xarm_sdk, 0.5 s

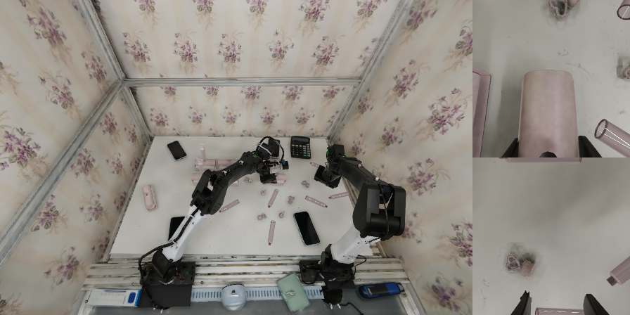R 363 -372 89, 30 -10 -95, -52 -85 -7, 44. L 409 -155 51, 8 -62 -78, -100 -2 -9, 46. Camera -133 56 875, 63 -2 -77, -2 -100 1
right.set_servo_cartesian([363.2, -372.0, 88.7, -175.6, -18.0, -32.5])
right.set_gripper_position(402)
left.set_servo_cartesian([408.8, -155.5, 51.5, -173.5, -38.1, -92.7])
left.set_gripper_position(417)

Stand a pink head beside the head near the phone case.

right.set_servo_cartesian([332.4, -426.3, 82.8, -178.7, -17.0, -58.8])
right.set_gripper_position(391)
left.set_servo_cartesian([412.4, -173.1, 77.7, -170.0, -44.3, -97.8])
left.set_gripper_position(370)
